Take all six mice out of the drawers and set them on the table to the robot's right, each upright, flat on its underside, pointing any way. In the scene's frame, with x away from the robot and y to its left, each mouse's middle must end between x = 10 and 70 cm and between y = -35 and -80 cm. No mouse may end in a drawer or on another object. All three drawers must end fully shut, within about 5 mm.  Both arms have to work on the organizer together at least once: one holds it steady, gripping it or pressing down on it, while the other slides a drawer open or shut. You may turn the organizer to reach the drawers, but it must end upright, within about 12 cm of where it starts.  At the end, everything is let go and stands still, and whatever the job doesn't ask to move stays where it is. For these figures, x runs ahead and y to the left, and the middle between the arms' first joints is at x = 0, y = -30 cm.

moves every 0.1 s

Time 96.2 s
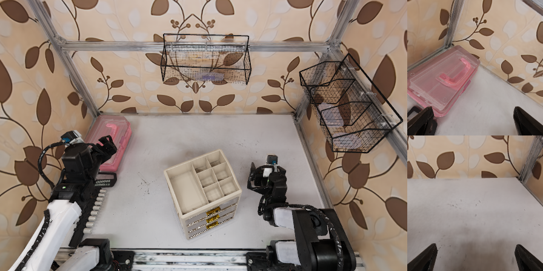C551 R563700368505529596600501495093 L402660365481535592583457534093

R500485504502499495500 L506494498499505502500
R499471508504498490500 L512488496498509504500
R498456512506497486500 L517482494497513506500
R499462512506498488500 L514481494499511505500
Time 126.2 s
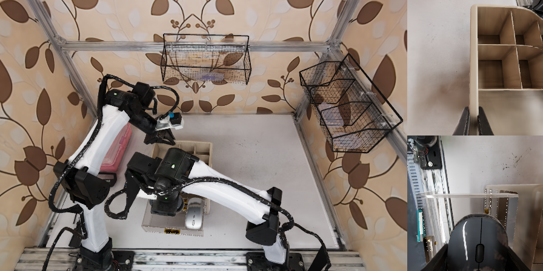C551 R470662310477597510509492599062 L473656363564577495492500400009

R505480498502501506500
R503487498501501504500
R502488498501501504500
R502487498501500504500
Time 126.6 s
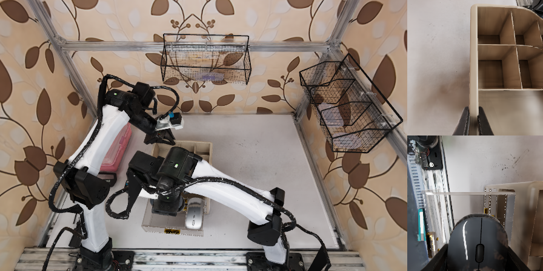C551 R471661310477597510509492599062 L473656363564577495492500400009

R502487499501501504500
R502489499501500504500
R503492498
R503494498
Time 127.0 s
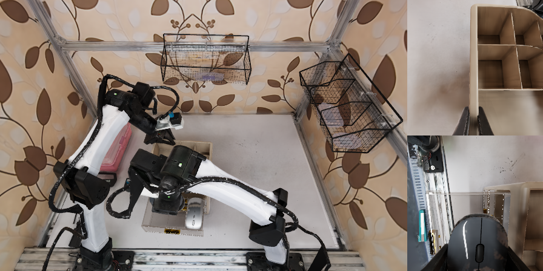C551 R471657310473596511509491599062 L473656363564577495492500400009

R501498499
R499502499
R498505500
R498505500
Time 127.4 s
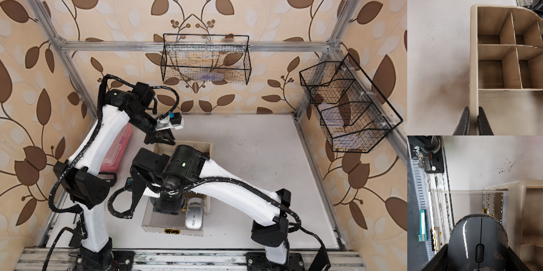C551 R472657310473596511509491599062 L473656363564577495492500400009

R498504500
R497502500
R497501500
R497501501
R497501501
R497501501
R512501498502494500500
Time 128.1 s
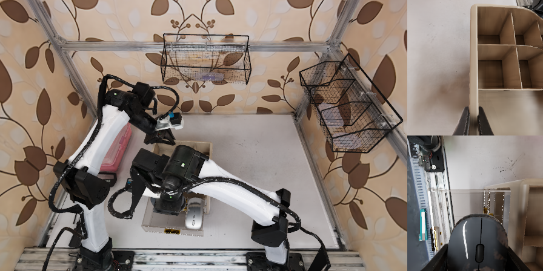C551 R472657310473596511509491599062 L473656363564577495492500400009

R527502495503488499500
R532499495504485499500
R535489496506482503500
R535487497507480505500
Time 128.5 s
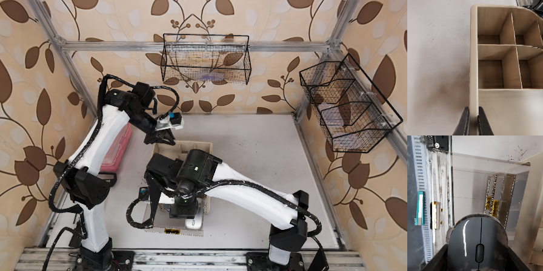C551 R483660307477597509496490599062 L473656363564577495492500400009

R533493496506481503500
R533496498506480502500
R534499499506479501500
R535501500506480500500
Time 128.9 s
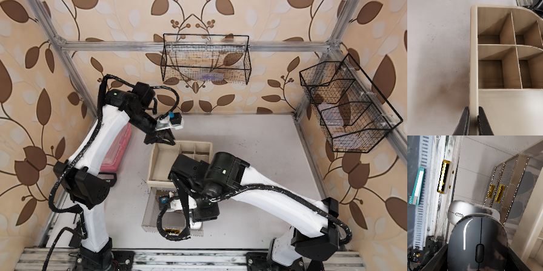C551 R496660306477597509480486597062 L473656363564577495492500400009

R537502502506480500500
R538504503506481500500
R541507505506482499500
R529505504505485500500
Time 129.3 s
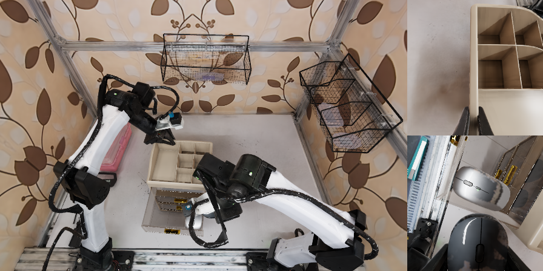C551 R510662307478597510466483593062 L473656363564577495492500400009

R527507507505487499500
R529511509505488498500
R535515512505489497500
R527510510505490499500
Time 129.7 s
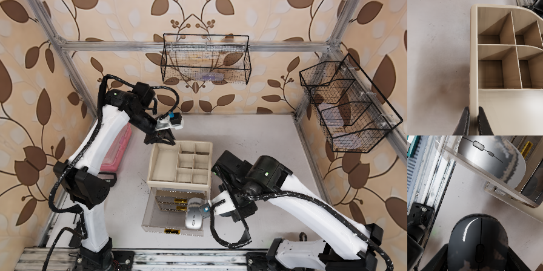C551 R521666310480597511460481590063 L473656363564577495492500400009

R525510511505491499500
R526513514505493499500
R532518517504495497500
R524513513504495498500
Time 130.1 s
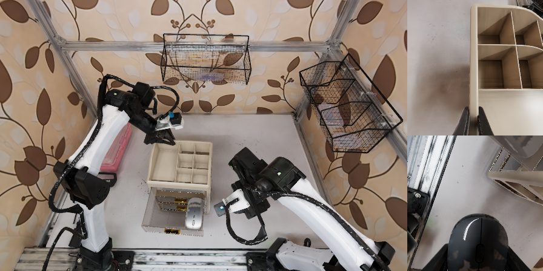C551 R530670313483598514459480589063 L473656363564577495492500400009

R518517513504490498500
R516524515504487497500
R520531519504487496500
R513522515505488497500
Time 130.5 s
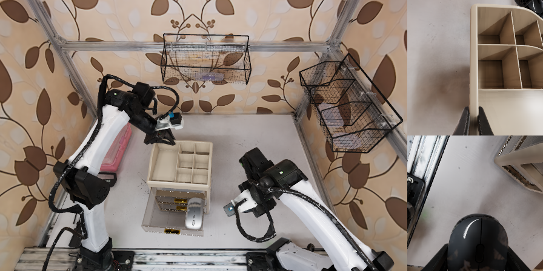C551 R538679318487598513453482587063 L473656363564577495492500400009

R503523515506483498500
R496528515506478498500
R496527513505480497500
R493530514504478497500
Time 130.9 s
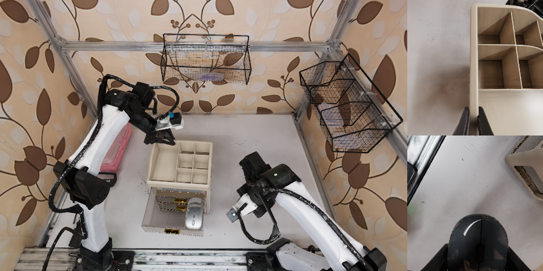C551 R539687320488598513441482578063 L473656363564577495492500400009

R489532516505476497500
R491526513504481498500
R492529512504483498500
R491531512505483498500
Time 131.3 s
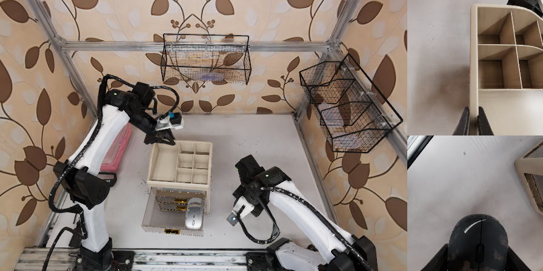C551 R537698323488598513427482566063 L473656363564577495492500400009

R493530508503486498500
R494531507502489498500
R496528508503493500500
R497529506502495500500
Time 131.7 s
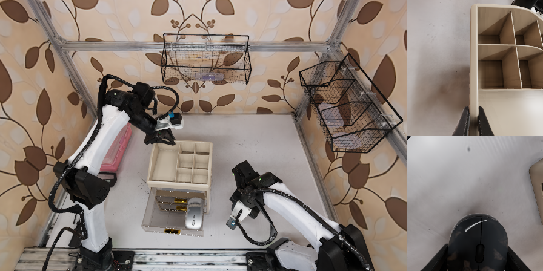C551 R535708324488599512421483560063 L473656363564577495492500400009

R498522504502497500500
R497518505499497498500
R497515505497498497500
R498516503495498496500
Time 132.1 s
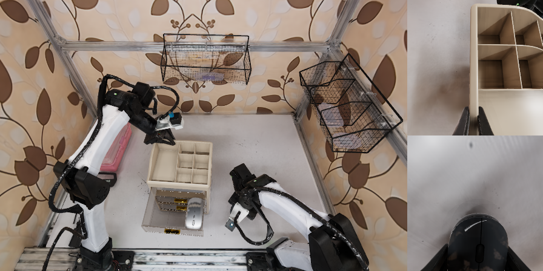C551 R535715325490599509421486560063 L473656363564577495492500400009

R499512502495498496500
R499507502497498497500
R499505502497498497500
R498504503497498497500
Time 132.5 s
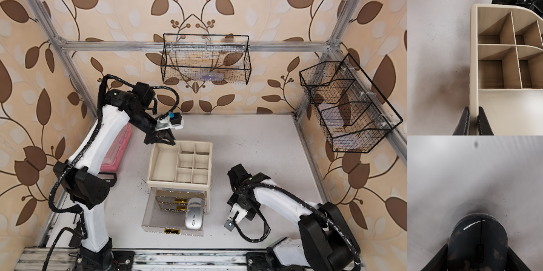C551 R535718324493600504420492560063 L473656363564577495492500400009

R498505504497498497500
R498506504496498497500
R499503503498498497500
R499500503
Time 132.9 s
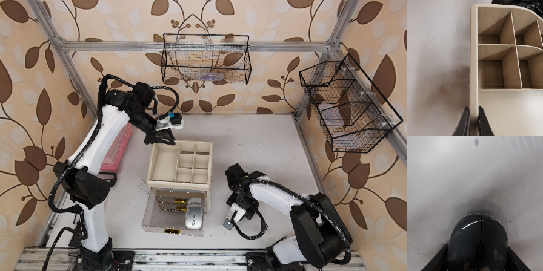C551 R535721325495600500420497560063 L473656363564577495492500400009

R499498503500498499522
R499497503500498499522
R499497503500498499515
R501499500
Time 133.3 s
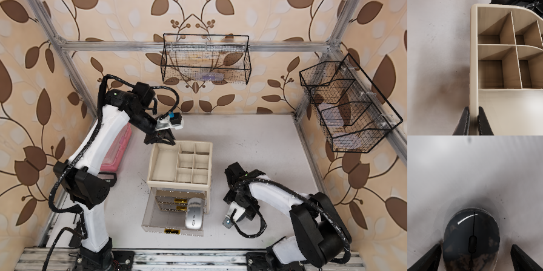C551 R534720326495600501420495560083 L473656363564577495492500400009

R502501498
R503501497
R503501497
R502500498
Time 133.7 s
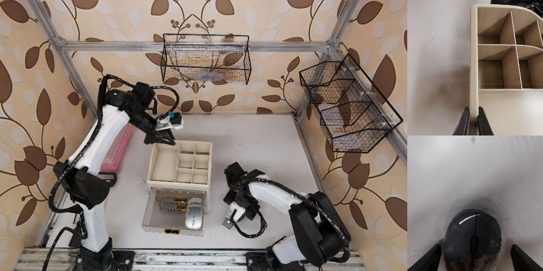C551 R535720326496600500419497559083 L473656363564577495492500400009

R501500498
hold
hold
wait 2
R500488500507500504500
